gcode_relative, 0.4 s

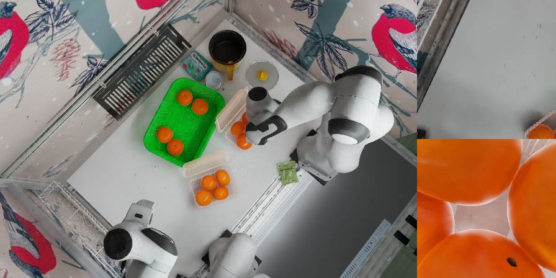R 261 -201 78, -25 10 -96, 35 -92 -19, 65. L 299 396 452, 0 0 -100, 42 -91 1, 0. Camera 211 190 1523, 12 -14 -98, -74 -67 1

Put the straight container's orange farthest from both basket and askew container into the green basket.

T1 G91 G1 X15.8 Y12.0 Z61.4 A-0.3 B-1.2 C2.1 S61.3
